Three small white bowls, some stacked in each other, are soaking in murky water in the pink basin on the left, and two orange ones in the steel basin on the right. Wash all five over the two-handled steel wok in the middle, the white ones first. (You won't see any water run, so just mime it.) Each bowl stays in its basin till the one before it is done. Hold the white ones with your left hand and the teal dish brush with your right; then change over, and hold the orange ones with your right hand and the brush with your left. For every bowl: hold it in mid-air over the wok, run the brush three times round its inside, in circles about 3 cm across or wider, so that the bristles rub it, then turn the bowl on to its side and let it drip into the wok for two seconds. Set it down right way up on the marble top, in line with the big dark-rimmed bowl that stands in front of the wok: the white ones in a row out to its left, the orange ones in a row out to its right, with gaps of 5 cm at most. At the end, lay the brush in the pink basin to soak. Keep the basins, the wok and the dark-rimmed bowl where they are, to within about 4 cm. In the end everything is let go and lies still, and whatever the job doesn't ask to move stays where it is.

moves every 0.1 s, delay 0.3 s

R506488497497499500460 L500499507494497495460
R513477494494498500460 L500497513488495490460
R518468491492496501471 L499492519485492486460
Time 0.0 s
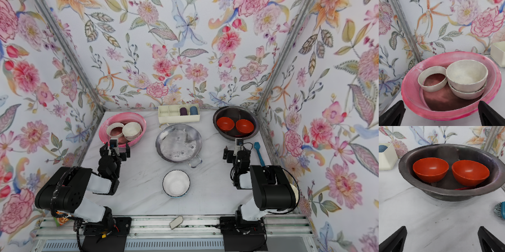C550 R564699376510535593600498490092 L402683376483508598596524515093

R519469490489493501491 L497496519482491484476
R514490481481489502495 L496511515475490483486
R510506474476485503500 L496520512472489483500
R510511471477484503500 L496518509472489482500
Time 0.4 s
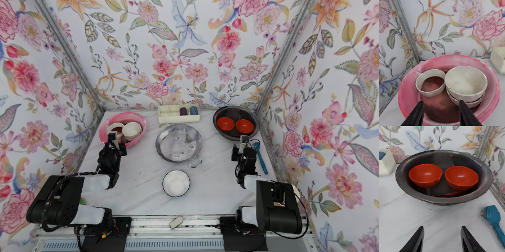C550 R569689375511535593599498489046 L403677381481514597597517517038

R510507472481483503500 L497515508473488482500
R515502476486485502500 L496518507473488482500
R519497479490486501500 L496521506472489482500
R524498483492489500500 L497523502472489482500
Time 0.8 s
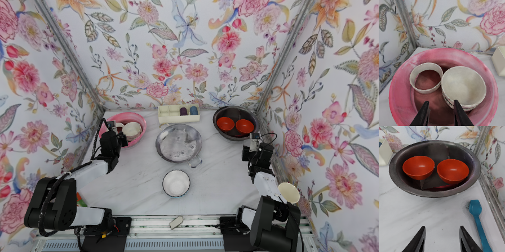C550 R579686369504551586600499496044 L403676389478537590597504522031

R527502486492491500500 L496522500474489482500
R515503490494492501500 L497520495480492487500
R513505492495493501500 L497522492481492488500
R512506493496493501500 L498522492482493488500
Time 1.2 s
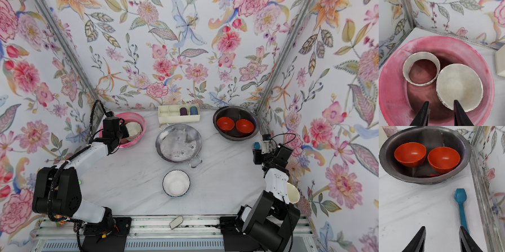C550 R590686363500560580600499501044 L403677395479559578595494531031

R514507494496494501500 L497517496484493488500
R510505495497496501500 L497513495488494491500
R505504497498495501500 L497511495490495493500
R503504498499496501500 L497510496491496494500
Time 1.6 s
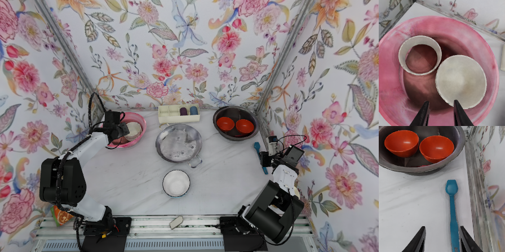C550 R598689360498565576600499503044 L403682396482573565592488538031

R505504499499496502500 L496508499492496494500
R504504499499497502500 L496507499493496495500
R503502500499497502500 L496506499494496496500
R502501499499497502500 L497506499494496496500
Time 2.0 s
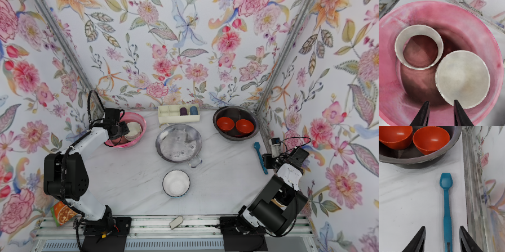C550 R601691358498567574600499504044 L403684396485580558589486543031

R503502499499497502500 L496506499494496496500
R503502499499497502500 L495506499494496496500
R500501500500497502500 L495505498495497497500
R498499501501497502500 L496504497496497498500
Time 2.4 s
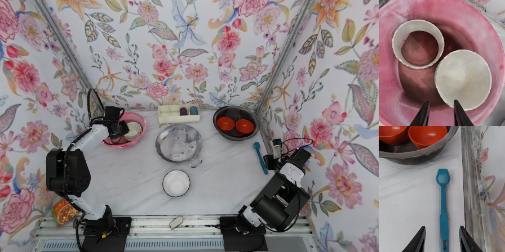C550 R604693357498569572600499504044 L403685397487583555588484545031

R496497501501497502500 L497503497497498499500
R496497501501497502500 L497502497498498499500
R496497501501497502500 L497501498
R496497501501498503500 L497501498
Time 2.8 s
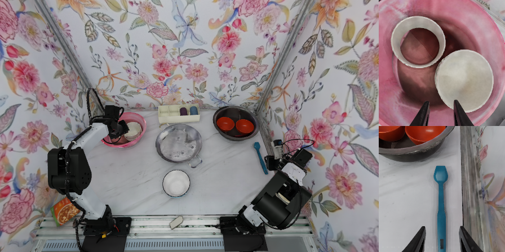C550 R605695357498570572600499504044 L402686397488584552587483547031

R497497501501498503500 L497501499
R498498501 L498501499
hold
hold
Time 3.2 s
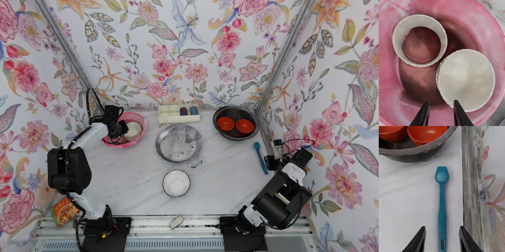C550 R604694357496569572600499506044 L402687396488585551586483548031

hold
hold
hold
hold
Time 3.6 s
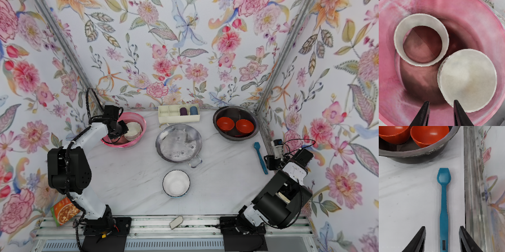C550 R604694357494569572600501507044 L401687396488585550586483549031

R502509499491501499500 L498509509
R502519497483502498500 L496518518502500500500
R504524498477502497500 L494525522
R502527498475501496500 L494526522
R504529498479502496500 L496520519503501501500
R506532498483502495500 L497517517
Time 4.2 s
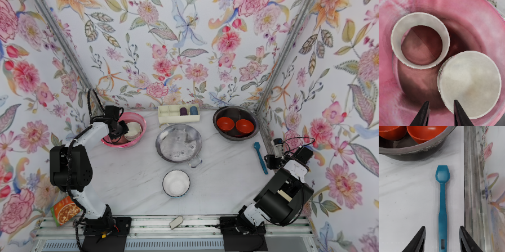C550 R605696358494574567600502507044 L401691398488586549585484549031

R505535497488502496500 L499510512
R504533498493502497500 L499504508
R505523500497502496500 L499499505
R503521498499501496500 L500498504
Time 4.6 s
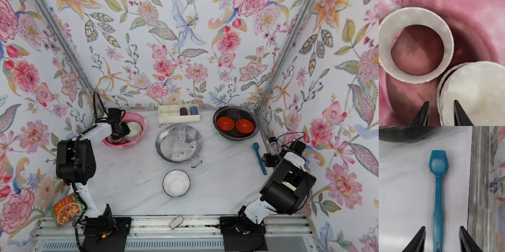C550 R605704359494585553600502508044 L399699403488586549585484550031

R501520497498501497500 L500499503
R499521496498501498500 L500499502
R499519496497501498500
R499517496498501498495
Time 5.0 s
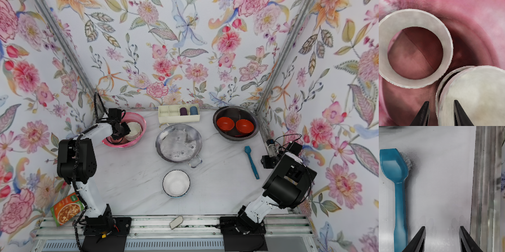C550 R606710360496586551600501507044 L399699404488586550585483550031

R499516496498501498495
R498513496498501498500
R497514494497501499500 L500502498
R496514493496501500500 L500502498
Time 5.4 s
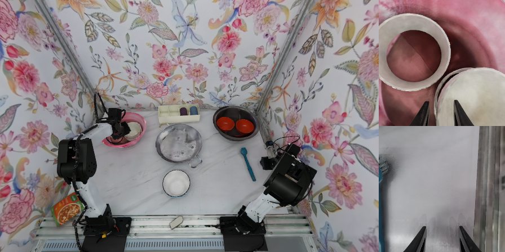C550 R606714360496586551600501507041 L399699405488585552586483548031

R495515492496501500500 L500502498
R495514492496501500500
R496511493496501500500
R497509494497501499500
